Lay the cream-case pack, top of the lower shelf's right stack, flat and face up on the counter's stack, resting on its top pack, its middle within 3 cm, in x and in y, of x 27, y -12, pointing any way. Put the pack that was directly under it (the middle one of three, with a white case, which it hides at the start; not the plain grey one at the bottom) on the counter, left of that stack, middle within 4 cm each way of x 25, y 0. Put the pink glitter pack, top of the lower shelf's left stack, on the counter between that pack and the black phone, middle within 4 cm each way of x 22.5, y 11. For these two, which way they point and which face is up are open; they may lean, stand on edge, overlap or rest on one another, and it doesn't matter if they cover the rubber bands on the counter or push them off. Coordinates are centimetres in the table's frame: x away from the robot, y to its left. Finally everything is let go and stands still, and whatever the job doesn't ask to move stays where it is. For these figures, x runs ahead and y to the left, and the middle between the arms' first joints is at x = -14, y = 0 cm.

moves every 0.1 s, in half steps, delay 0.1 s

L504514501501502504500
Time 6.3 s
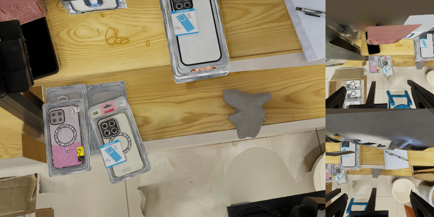C576 R563597312496589546599498512092 L454598292489587548598501520092

L508526501500502510500
L520564500497506518500
L525588497494508523500
L533624488487510528500
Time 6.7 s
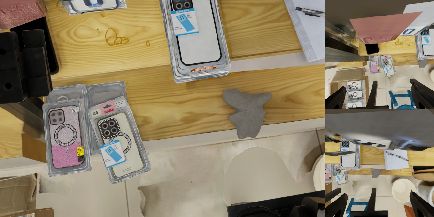C576 R563597312496589546599498512092 L459608293487588546599507513092

L537642487484512532500
L538656481482514533500
L537658478481514535500
L535660474483514535500
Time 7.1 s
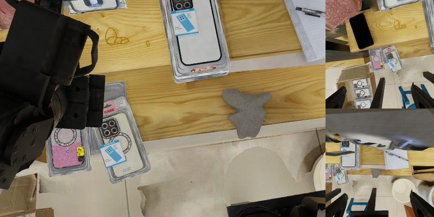C576 R563597312496589546599498512092 L469635289479590537597523499092

L534658472485514536500
L531654467489516535500
L527654464490516533500
L522652457490518533500
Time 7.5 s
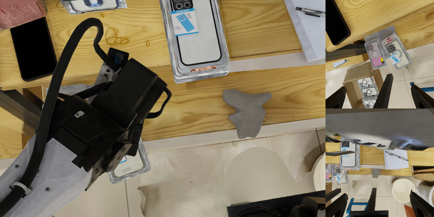C576 R563597312496589546599498512092 L477664283469590532591537484092

L519652455492518531500
L517652452492522531500
L513652452494522529500
L506650448497524526500
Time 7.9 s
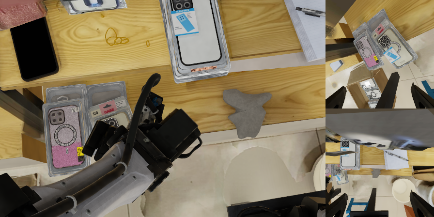C576 R563597312496589546599498512092 L483692275462587531582547468092

L498648445498526522500
L458626429496526524500
L424606418493526525500
L422572436494518523500
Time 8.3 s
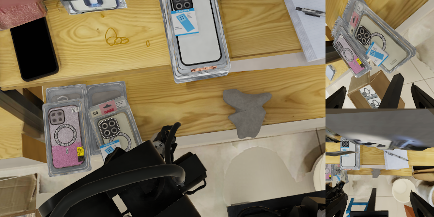C576 R563597312496589546599498512092 L483715265461585534573552456092

L442552463496512520500
L474526489502506513500
L488510500503506507500
L497500507505504505500
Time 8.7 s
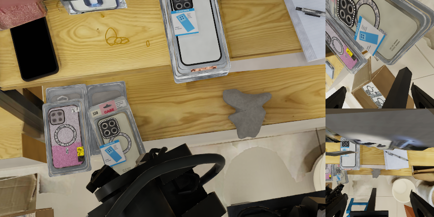C576 R563597312496589546599498512092 L474724258456583533567555450092

L499498508506504503500
L497498507506504503500
L497498507506504503500
L495498505503504505500
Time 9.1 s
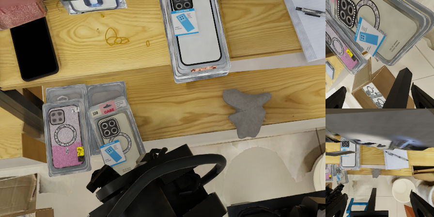C576 R563597312496589546599498512092 L475724258456583534567556451092

L496498501
hold
hold
hold
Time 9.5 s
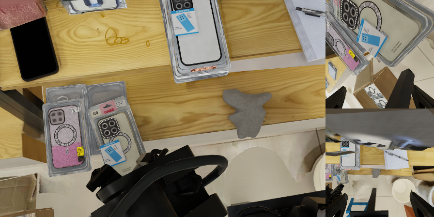C576 R563597312496589546599498512092 L474723259455582536565557450092

hold
L504518513511510506500
L507534526522520512500
L501548529526528523500
L500552535529532530500
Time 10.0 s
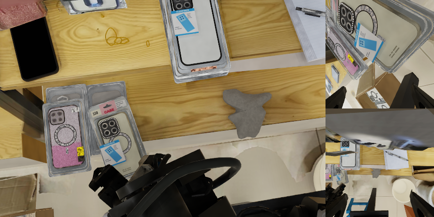C576 R563597312496589546599498512092 L475729261455577546558564449092

L490538541525524527500
L485520546522516523500
L486502550518508512500
L482496552511504504500
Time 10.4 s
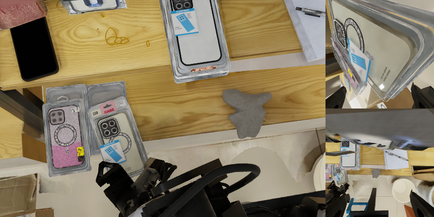C576 R563597312496589546599498512092 L474736266453566559544575451092

L471494547505502505500
L456492537500504510500
L441492523495502515500
L436490516493498517500
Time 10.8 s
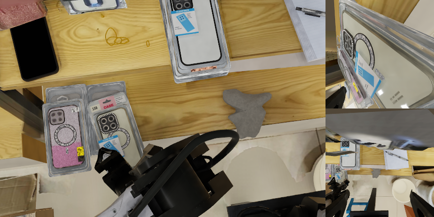C576 R563597312496589546599498512092 L472736274455564562547576455092

L459500511495502515500
L486510508500510512500
L518512514504520511500
L540510524506526509500
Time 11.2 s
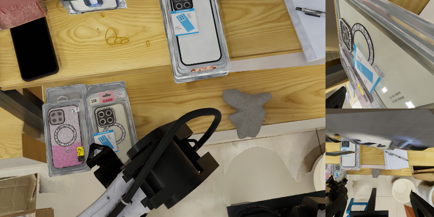C576 R563597312496589546599498512092 L468738276453562563541578453092

L557504531509530508500
L560502530508530510500
L554504527508528512500
L554504527508528510500
